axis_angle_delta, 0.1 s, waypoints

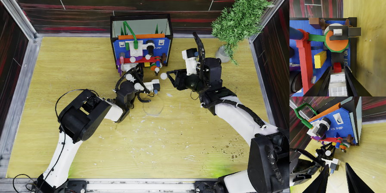R 422 -124 165, 63 61 -48, 41 -79 -45, 40. L 505 8 67, 95 -29 -9, -8 3 -100, 32. Camera 4 -5 857, 42 -1 -91, 0 -100 1

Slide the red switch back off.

right position: 0.0 0.0 0.0; rotation: -0.71 0.69 -0.14 0.4; gripper: 4.0
left position: -1.9 0.0 0.0; rotation: -0.21 -0.12 -0.97 2.2; gripper: 3.2
